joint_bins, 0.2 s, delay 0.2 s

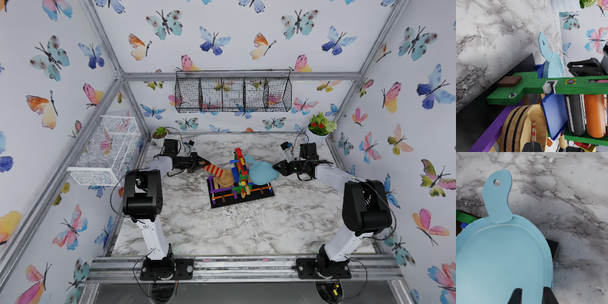R joints 5 100 63 -14 -34 -9, 416 -170 109, 46 61 -64, 53 -77 -35, 16. L joints 1 111 73 -21 66 -21, 419 163 137, 23 -90 -36, -14 -40 91, 2. Camera -117 68 881, 63 0 -78, -1 -100 0

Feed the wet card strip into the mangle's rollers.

128 128 128 128 128 128 45 128 129 129 127 129 129 0
